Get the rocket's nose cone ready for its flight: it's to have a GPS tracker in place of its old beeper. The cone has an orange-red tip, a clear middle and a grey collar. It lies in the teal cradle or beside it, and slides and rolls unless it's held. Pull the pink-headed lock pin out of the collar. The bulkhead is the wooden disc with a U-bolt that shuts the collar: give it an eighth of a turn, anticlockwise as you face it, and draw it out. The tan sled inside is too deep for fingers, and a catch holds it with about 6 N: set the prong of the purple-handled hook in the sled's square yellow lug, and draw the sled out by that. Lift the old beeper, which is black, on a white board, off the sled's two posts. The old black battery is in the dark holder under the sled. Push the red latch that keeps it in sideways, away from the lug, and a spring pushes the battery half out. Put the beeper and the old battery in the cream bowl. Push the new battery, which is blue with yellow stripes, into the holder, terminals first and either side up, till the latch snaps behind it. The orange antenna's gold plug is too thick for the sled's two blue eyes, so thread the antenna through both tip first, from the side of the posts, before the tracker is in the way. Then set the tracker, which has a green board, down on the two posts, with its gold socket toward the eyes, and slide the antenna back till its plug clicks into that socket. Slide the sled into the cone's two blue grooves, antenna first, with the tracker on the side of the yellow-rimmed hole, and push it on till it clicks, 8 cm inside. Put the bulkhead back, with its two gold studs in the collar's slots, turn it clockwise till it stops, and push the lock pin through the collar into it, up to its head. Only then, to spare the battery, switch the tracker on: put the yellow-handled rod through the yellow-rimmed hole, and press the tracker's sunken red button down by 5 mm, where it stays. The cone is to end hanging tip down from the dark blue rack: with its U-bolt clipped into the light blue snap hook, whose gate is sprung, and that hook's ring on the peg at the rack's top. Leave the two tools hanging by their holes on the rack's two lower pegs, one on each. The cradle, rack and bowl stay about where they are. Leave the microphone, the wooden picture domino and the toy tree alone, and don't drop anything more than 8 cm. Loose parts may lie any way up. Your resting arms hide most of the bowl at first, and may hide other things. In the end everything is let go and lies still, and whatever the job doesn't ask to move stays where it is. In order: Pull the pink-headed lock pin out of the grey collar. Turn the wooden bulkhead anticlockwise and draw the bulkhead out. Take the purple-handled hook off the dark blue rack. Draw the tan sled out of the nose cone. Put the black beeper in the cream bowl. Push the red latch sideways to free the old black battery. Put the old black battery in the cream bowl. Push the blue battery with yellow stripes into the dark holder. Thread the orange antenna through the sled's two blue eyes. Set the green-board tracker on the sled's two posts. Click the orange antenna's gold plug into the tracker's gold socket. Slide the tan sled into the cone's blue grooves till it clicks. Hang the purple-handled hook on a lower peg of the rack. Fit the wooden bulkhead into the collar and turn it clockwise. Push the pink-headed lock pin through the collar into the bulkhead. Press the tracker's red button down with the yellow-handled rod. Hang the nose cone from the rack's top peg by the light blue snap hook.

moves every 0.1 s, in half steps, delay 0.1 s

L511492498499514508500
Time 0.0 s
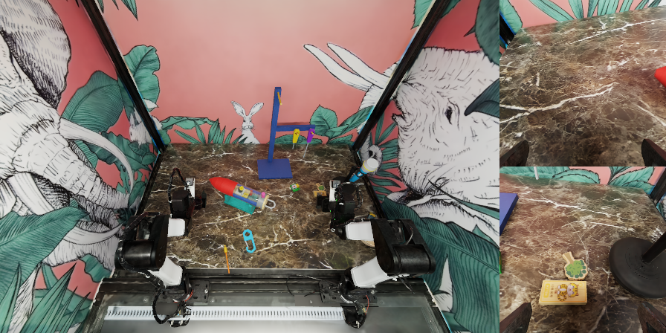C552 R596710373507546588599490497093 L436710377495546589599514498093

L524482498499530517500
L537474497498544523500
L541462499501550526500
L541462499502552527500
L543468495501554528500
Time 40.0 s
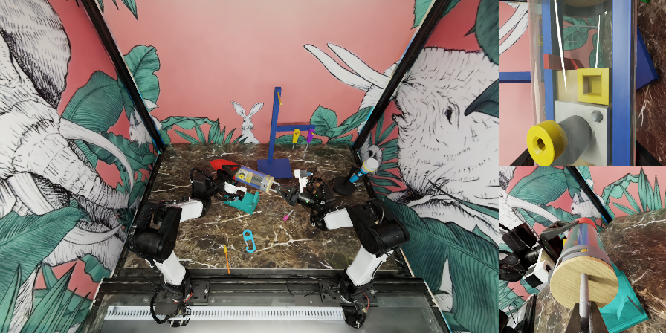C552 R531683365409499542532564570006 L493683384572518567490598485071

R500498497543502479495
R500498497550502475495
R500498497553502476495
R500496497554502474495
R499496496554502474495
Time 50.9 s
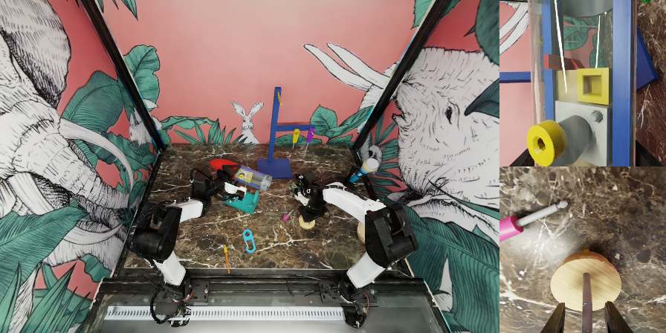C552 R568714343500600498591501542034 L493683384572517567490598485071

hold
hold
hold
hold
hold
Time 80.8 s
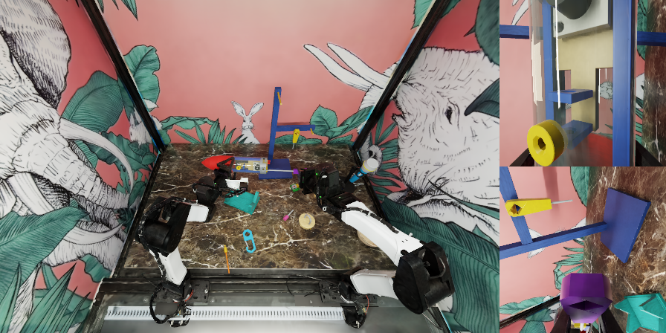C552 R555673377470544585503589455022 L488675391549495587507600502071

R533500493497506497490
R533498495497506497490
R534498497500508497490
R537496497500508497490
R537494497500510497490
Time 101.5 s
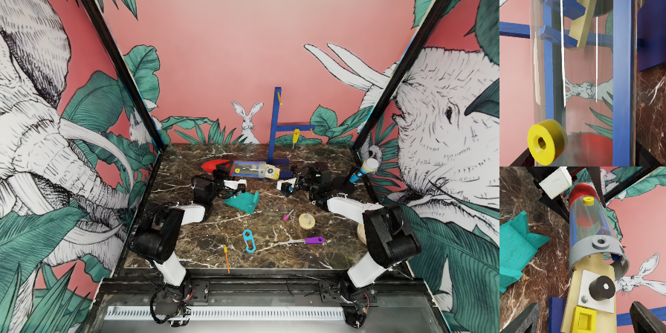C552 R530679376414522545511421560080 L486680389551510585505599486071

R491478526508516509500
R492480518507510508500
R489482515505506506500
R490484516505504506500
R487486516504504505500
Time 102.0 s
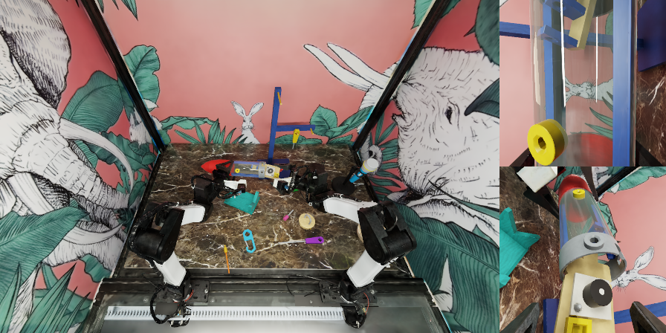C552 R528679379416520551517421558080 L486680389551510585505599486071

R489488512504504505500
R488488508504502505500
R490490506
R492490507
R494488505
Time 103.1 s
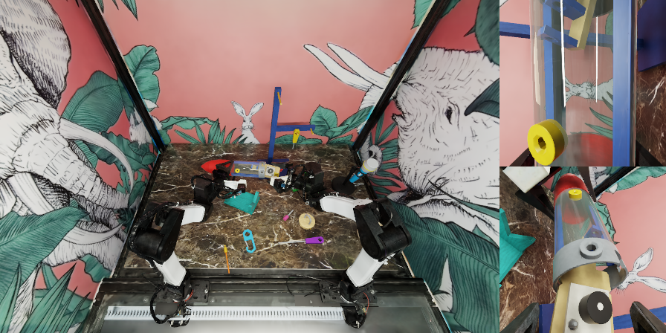C552 R526679381416518552518420557080 L486680389551510585505599486071

R500494500
R500498500
hold
hold
R500500500500500500460
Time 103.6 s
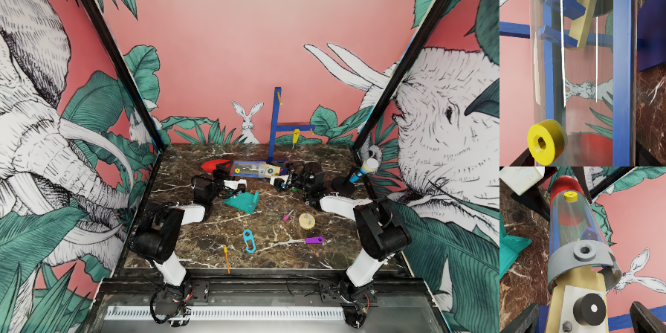C552 R526678381416517552519420557080 L486680389551510585505599486071

R500502500500500500460
R500500500500500500460
R504498502502500499460 L503504497
R503498500502500499460 L503504497
R503498500500500500460 L503504497
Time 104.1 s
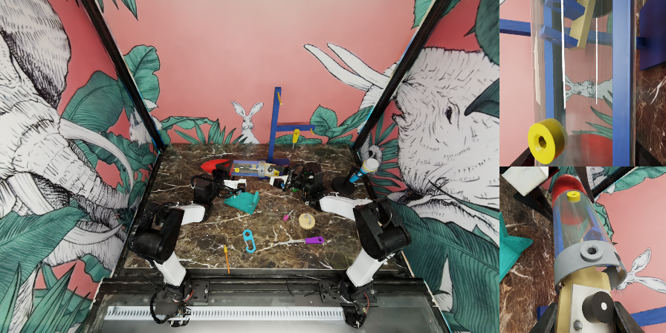C552 R525678381416518552519420557046 L486680389550509586506599486071

L503504497
L503504497
L503504497
L502504499
L502504499
L503504497
L503504497
L503504497
L500504497
L503504497
L503502497
L503502497
hold
R500496500
R500496500
R500496500
R500496500
R500496500
hold
R500496500
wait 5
R500496500503500500535
R500496500503500500535
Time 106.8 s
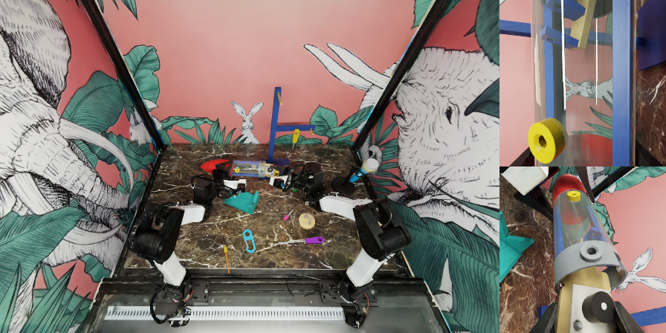C552 R525679381417518552519421558048 L486680389551510586505599486071

R500496500503500500530
L493494504502494499490
L490492506503492497490
L490492506503492497490
L490492506503492497490
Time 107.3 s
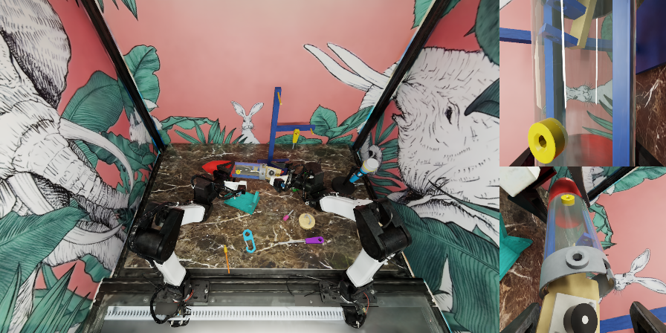C552 R525678381416517552519420557079 L487681388554512584503599484071

R512506487497498500500 L491492505503492497490
R524508476496496498500 L494490505503494497490
R534514468495496497500 L497490503
R531520465492494497500 L501488502
R531520465492494497500 L503488500
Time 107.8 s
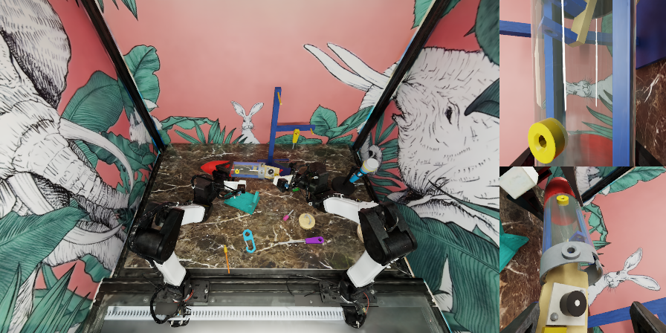C552 R529675380417515554520418554079 L486682389550512586504599484071

R538514467492498499500 L503490500
R529518472490498498500 L501492502
R516522478489496499500 L500494500
R500532482487494498500 L500496500
R497538484485494497500
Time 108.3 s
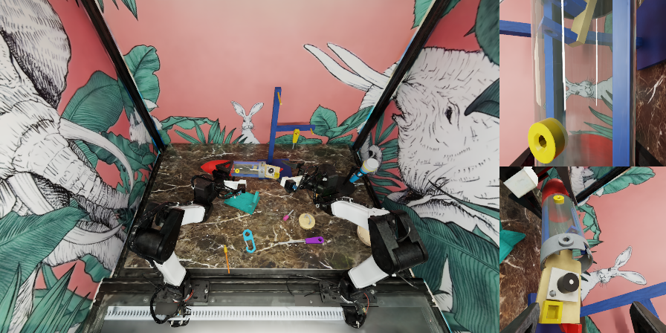C552 R535671377417513555521417551079 L486681389550510586505599485071

R498538486485496497500
R498538486485496497500
R498536489487496498500
R499524493490498498500
R500514497494498500500
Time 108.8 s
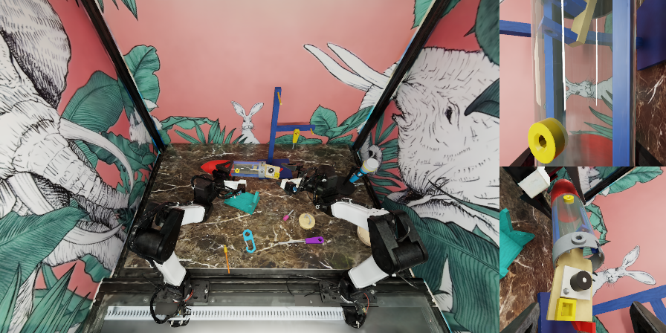C552 R535674376417516553519419555079 L486681389550510586505599485071

R500510500
R500508500
R500506503
R500506503
R501504504
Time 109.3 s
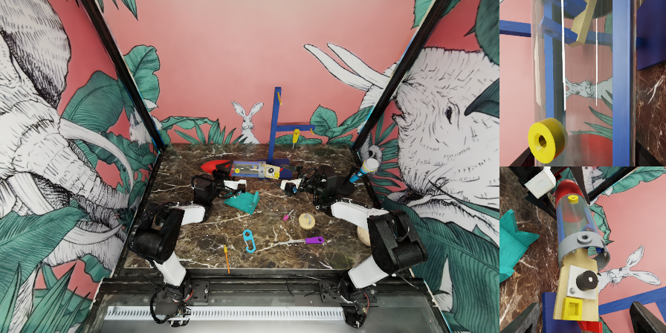C552 R535676375416517552518420557079 L486681389550510586505599485071

R501500502
hold
R500496500
R500496500
R500496500
R500496500
R500496500
R500496500
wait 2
R485496516503502500500
R474496528503502503500
R467496539503504503500
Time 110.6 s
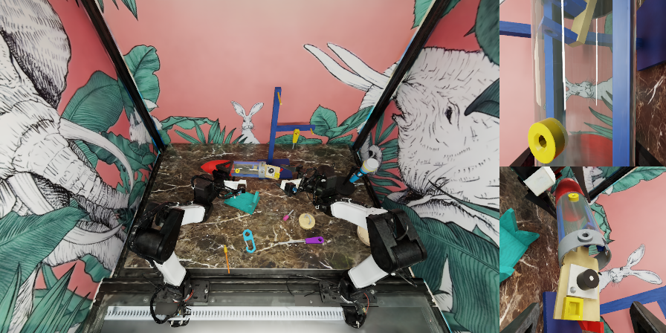C552 R534677376416517552519420557079 L486681389551510586505599485071

R473488533505504503500
R477482528507504502500
R478482527507504502500
R478484524506504500500
R479488521
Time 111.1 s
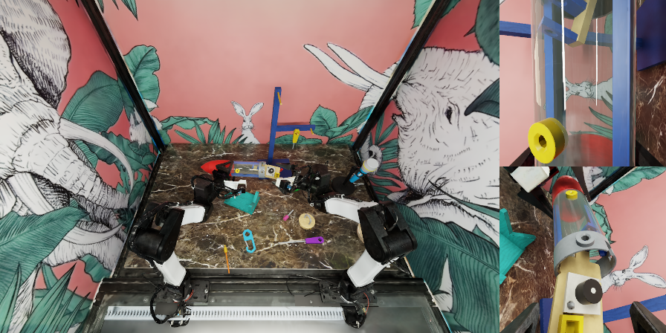C552 R530678380416516551519420557079 L486681389551510586505599485071

R480490520
R479490521
R480496517503502500500
R484498512502500499500
R488496508
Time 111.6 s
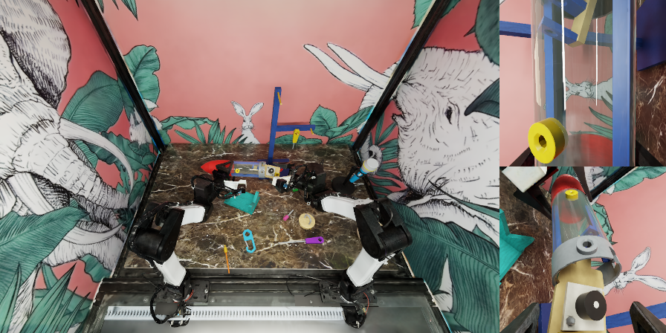C552 R527679381416517551519421558079 L486681389551510586505599485071

R489492509
R491490511
R492490509
R492492509
R492492509
R494494508
R497498505
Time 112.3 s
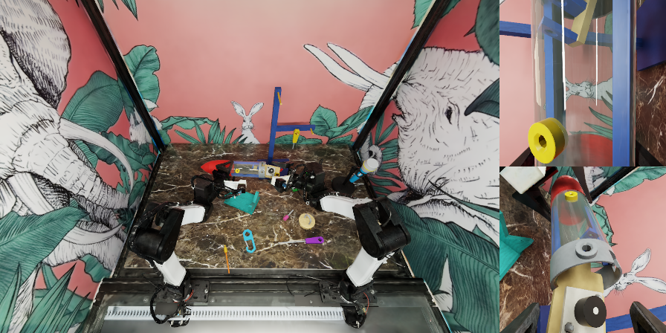C552 R526678382416516551519420557079 L486681389551510586505599485071

hold
R500504500
hold
hold
R500502500500500500460
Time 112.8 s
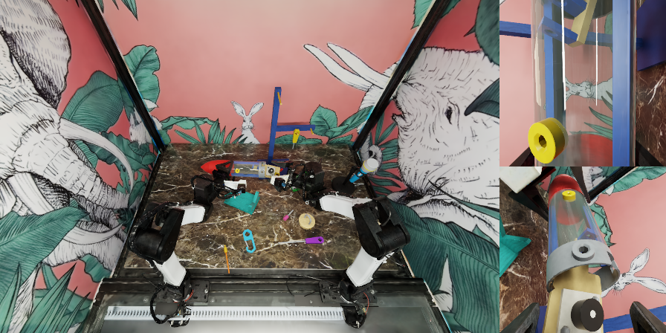C552 R526678382416516552519420557079 L486681389551510586505599485071

R500500500500500500460
R500500500500500500460
R501494502501500502460 L502504499
R501494502501500502460 L502504499
R500494500501498502460 L503504500
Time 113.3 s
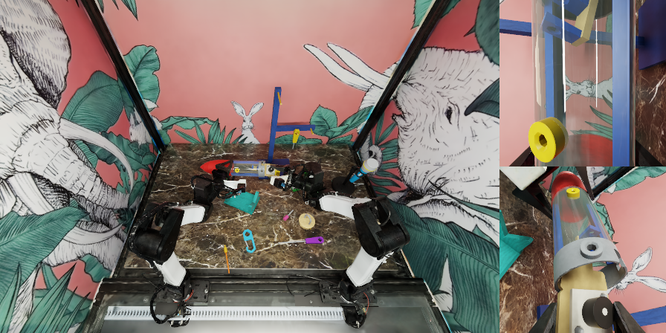C552 R526679382416518552519420557047 L486680389550510586505599486071

R501494502 L503504500
R501494502 L502504499
R500494500
R497494500 L502504499
R498494501 L504504499
R498494501 L503502500
R500496500
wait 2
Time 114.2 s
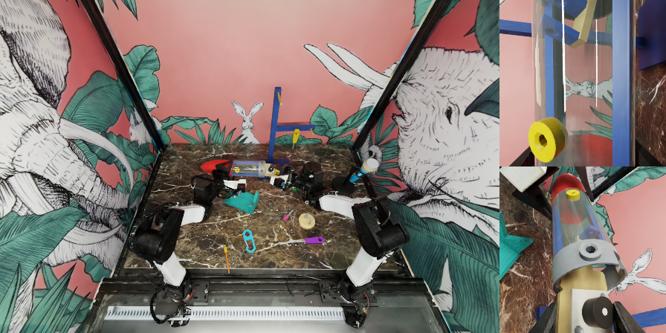C552 R525679382416517551518420557047 L486680389550510586505599486071

R500498500500500500534
R500498500500500500534
R500498500500500500530
hold
R502506496 L495502504
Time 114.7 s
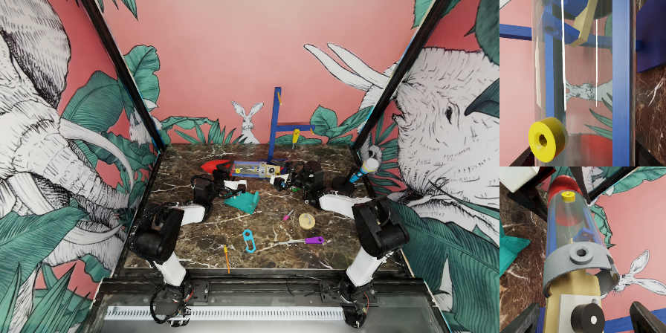C552 R525678382416516551519420557079 L487680389552510585505599486071

R502506496 L495502504
R500506497 L495502504
R515508484 L495502504
R527510474496498498500 L495502504
R535512467495496497500 L497500503
R532502467
R525494473
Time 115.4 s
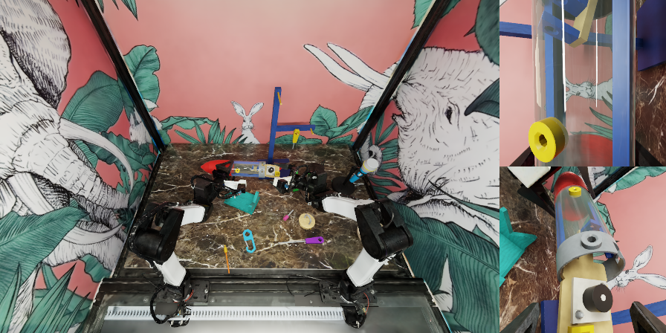C552 R529679380416518551519421558080 L486680389551510586505599486071

R520496477499498498500
R518498482
R520500483499500498500
R518500484
R519498486500500500500
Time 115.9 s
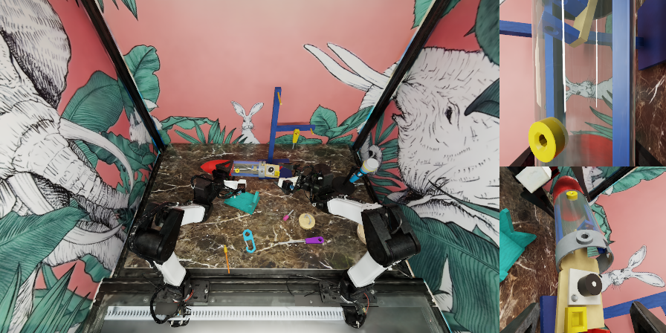C552 R533677378416517551519420557080 L486680389551510586505599486071

R515500487
R510502487
R505502488
R504500489
R504500489
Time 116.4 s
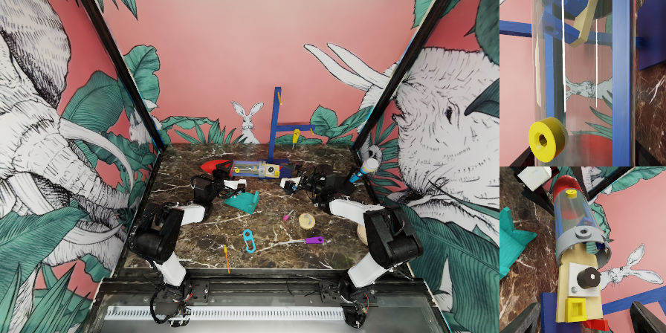C552 R534677378416516551519420557080 L486680389551510586505599486071

R503500492
R503500492
R502500496
hold
hold
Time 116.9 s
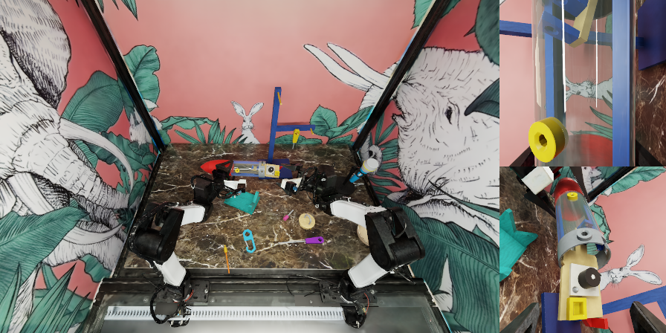C552 R535676376416516551519420557080 L486680389551510586505599486071

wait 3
R483500514500498500500
R471498525501496502500
R463496534503496503500
R460502537
R464504531
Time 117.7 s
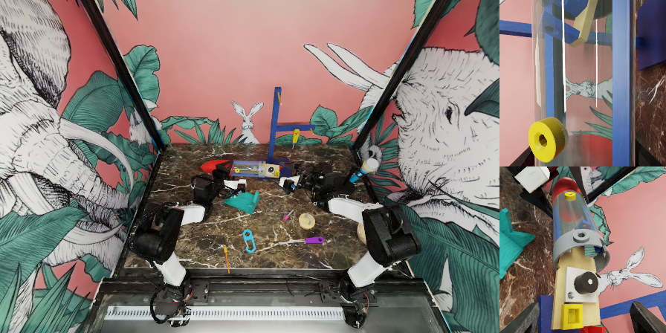C552 R532677379415516549518420557080 L486680389551510586505599486071

R472500529503504503500
R477496528503504503500
R478494527503506503500
R478494527503504503500
R479500521
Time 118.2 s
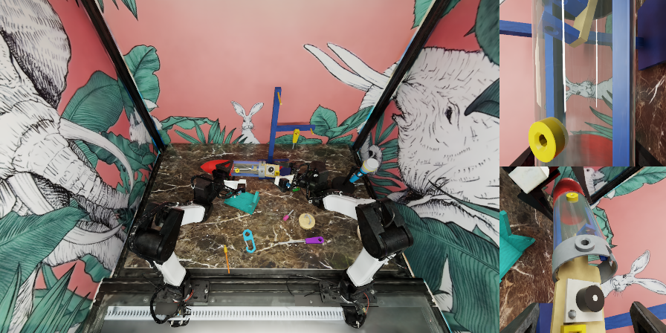C552 R528677381414516548517420558080 L486680389551510586505599486071

R481506514500500500500
R485506513
R488502513
R489502515
R489504515
R489506515
R490506513
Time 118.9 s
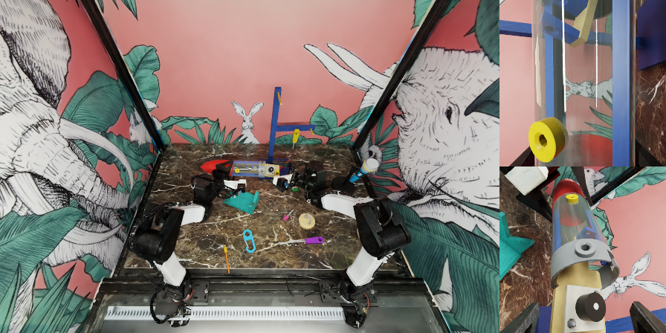C552 R527678382414516548517420557080 L486680389551510586505599486071

R494506511
R497500508
R500496506
R500496503
hold
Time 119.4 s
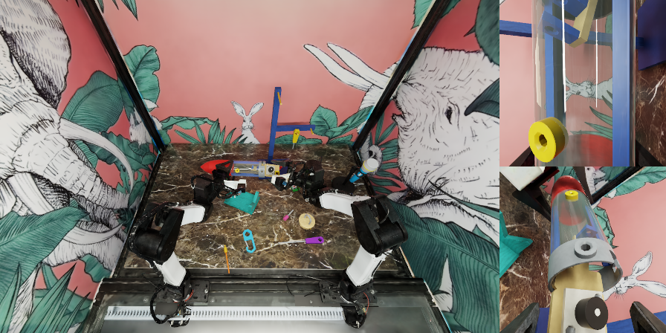C552 R526678383414517549517420557080 L486680389551510586505599486071

hold
R499500498498500501460
R499500498498500501460
R499500498498500501460
R501496502501502502460 L500506497
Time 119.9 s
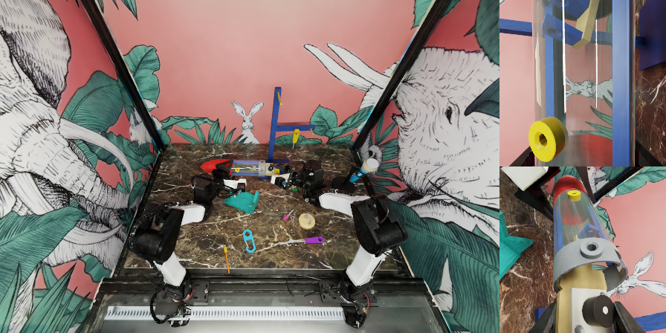C552 R525679383414517548517420558047 L486680389550509586506599486071

R500496500501500502460 L500504497
R501496502501500502460 L500504497
R500496500 L500506497
L500504497
L500504497
L500504497
L500504497
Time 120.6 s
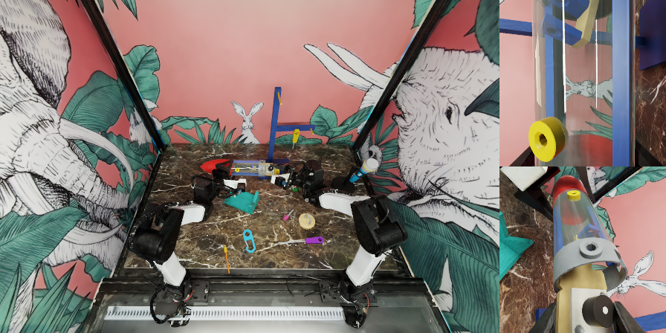C552 R525679383414517548517421558047 L486680389550509586506599486071

L500504497
L500506497
L500506497
L500506497
L502508496
L502508496
L502508496
L500508497
L502506499
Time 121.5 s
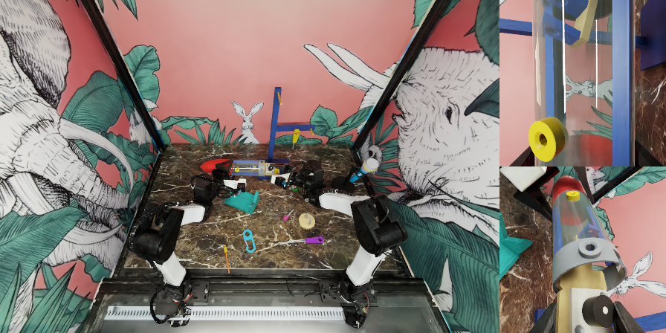C552 R525678383414516548518421558047 L486680389550509586506599486071

L502504499
L502504499
L502504499
L502504499
L502504499
L502504499
L502504499
L502504499
hold
L502504499
hold
R501500502502502499534
R501498502502502499534
R501500502500502500530
R502506499 L495490507
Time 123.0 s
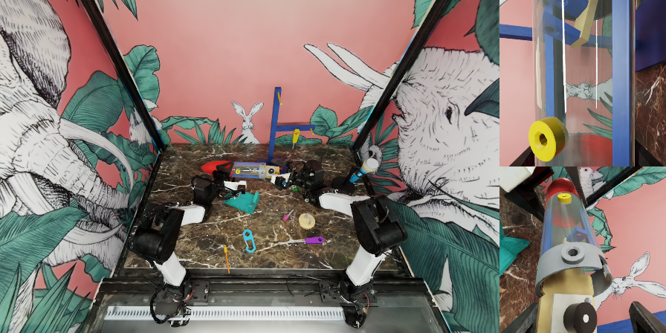C552 R525678383414515549518420557079 L487681388552511585504599485071

R502506499 L495488507
R502506499 L495488507
R500506497 L495488507
R514508485496498498500 L495488507
R527510476495496497500 L495490507
R534510468495496497500 L495488507
R532502467495494497500 L495486507
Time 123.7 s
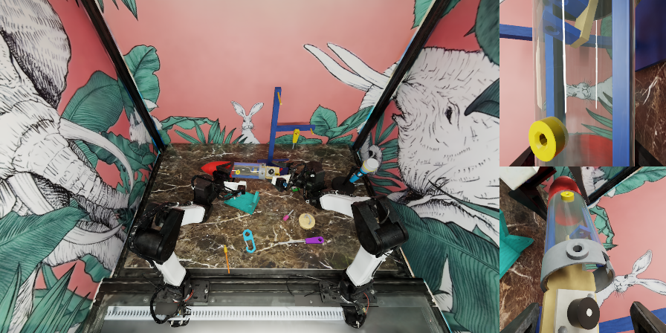C552 R527679382415516550518420557080 L487682388552512585504599484071

R524498469496494498500 L497484505505496496490
R517498474496492498500 L497486505
R516500478496494498500 L497484505
R516500481497494500500 L500486506
R514500480497494500500 L500486503
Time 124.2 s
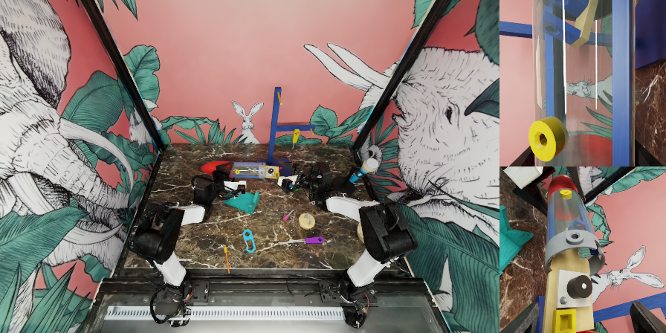C552 R532677380415516551519419556080 L486682389551512585504599484071

R514500480496494501500 L501490502
R510498481497494500500 L500492500
R506500482497494500500 L500496500
R501502483497494500500
R501506483496494501500
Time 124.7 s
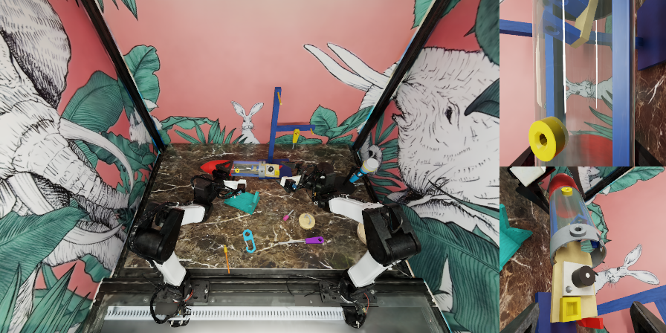C552 R535676380416515552519419556080 L486680389550510586505599486071

R500506484496494501500
R501502486497494500500
R499498490497494500500
R501498492
R499504496
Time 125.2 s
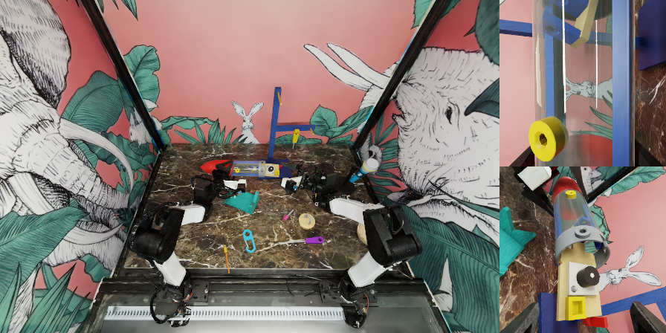C552 R535676378415516550518420557080 L486680389550509586506599486071

R499506498
R500504500
hold
hold
hold
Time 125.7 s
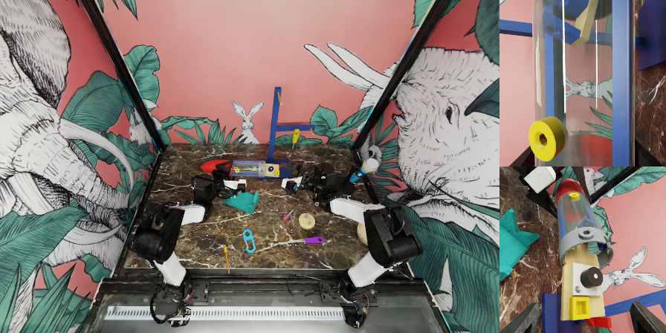C552 R535677377414517549517420558080 L486680389550509586506599486071

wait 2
R505500506487494503500
R510502512471486506500
R513502515460480508500
R510510515450476509500
R508526506444474509500
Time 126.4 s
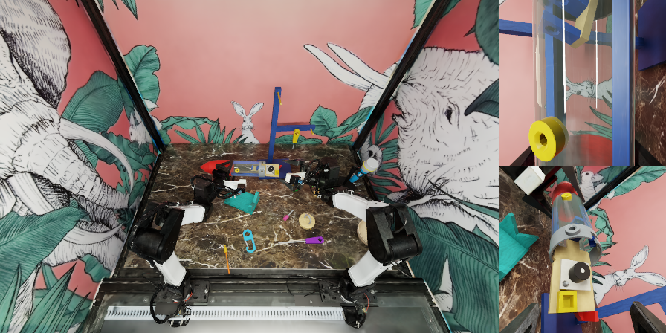C552 R538673381411519542516427566080 L486680389550509586506599486071

R507532499443472507500
R509532498441472508500
R509528495443472510500
R503530497450476509500
R496534495454480508500
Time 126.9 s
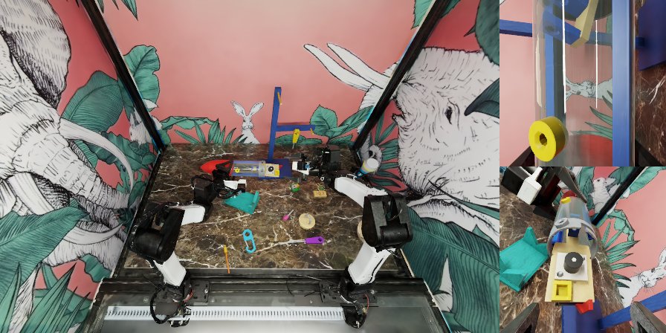C552 R541674385406523525510446584080 L486680389550509586506599486071

R492532491466484506500
R491530492477490504500
R488526495486492502500
R486524502491496502500
R483526504493496501500
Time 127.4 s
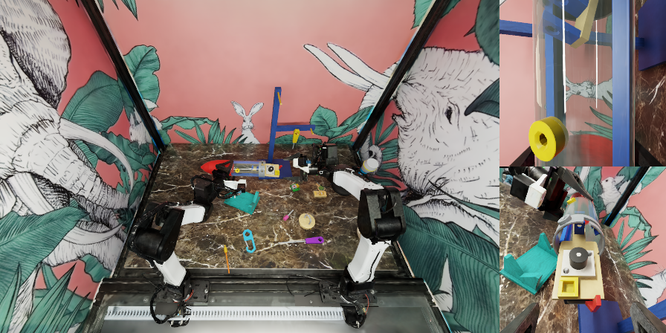C552 R540678385404524517506459591080 L486680389551509586506599486071

R484524506494496502500
R484522506496496501500
R485518505496498501500
R489514502
R489512502
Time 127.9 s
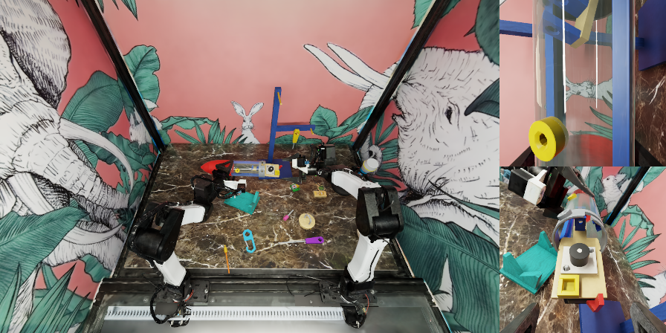C552 R540679385404524517505459591080 L486680389551509586506599486071

R490512501494498500500
R490514501493498501500
R493514501494498500500
R496510501
hold
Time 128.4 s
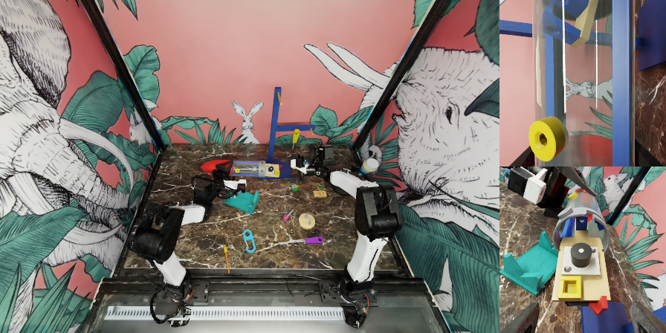C552 R539681385404524515505461592080 L486680389551509586506599486071

hold
hold
hold
hold
hold
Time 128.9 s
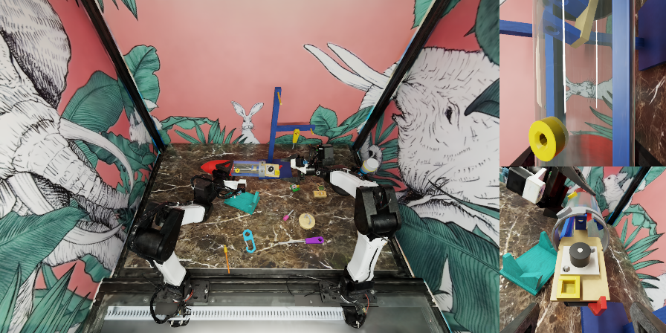C552 R538681386404524515505461592080 L486680389551509586506599486071

hold
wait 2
R490506501500500500500
R480512499499502498500
R473514499
R474518501
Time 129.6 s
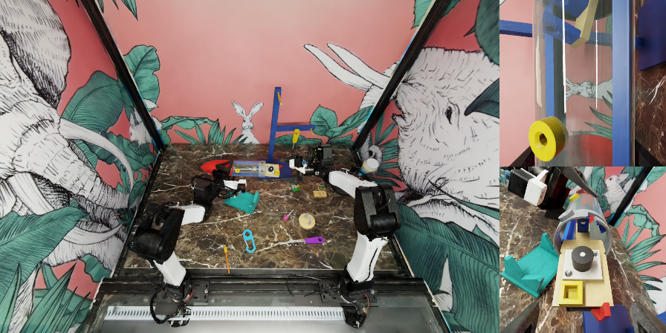C552 R536681385404524514504461592080 L486680389551509586506599486071

R484520503496504498500
R491522505496506498500
R491522508496506498500
R492520507497506497500
R491514508499504498500
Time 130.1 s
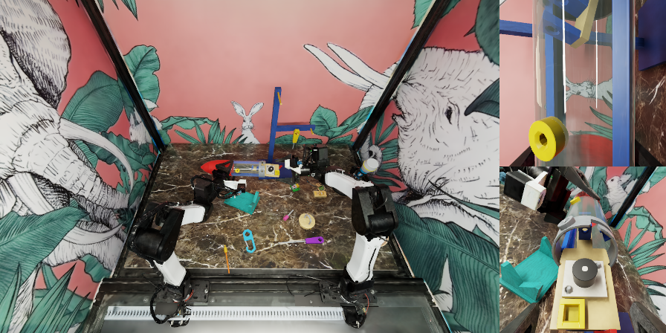C552 R532681385404524514503462592080 L486680389551509586506599486071

R491506511502504499500
R495506510
R498504510
R501502510
R501502510
